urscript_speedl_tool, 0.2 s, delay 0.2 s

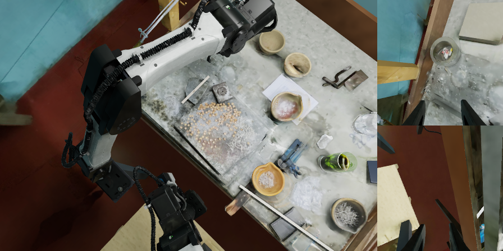R 15 747 -48, 17 92 34, 77 -34 53, 31. L 71 588 398, -14 78 61, 84 42 -35, 45. Camera 740, 2 97 22, 100 -2 0

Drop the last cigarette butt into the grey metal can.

halt
